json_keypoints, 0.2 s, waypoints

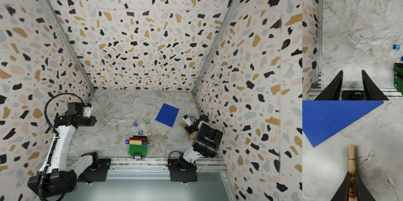R 281 -392 19, 43 25 -87, 51 -86 0, 14. L 233 334 198, 48 -1 -87, 1 -100 1, 43. Camera -133 -52 872, 64 -3 -76, 0 -100 4
{"right": {"points": [229.6, -422.2, 122.9, 272.0, -377.3, 18.6, 289.5, -406.9, 18.6]}, "left": {"points": [175.0, 334.5, 302.9, 233.5, 302.2, 198.3, 233.0, 365.3, 197.6]}}

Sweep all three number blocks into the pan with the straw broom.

{"right": {"points": [229.9, -422.4, 119.8, 274.8, -384.2, 14.9, 284.9, -401.6, 14.8]}, "left": {"points": [175.0, 334.4, 302.7, 233.4, 301.8, 198.2, 233.0, 365.4, 197.5]}}
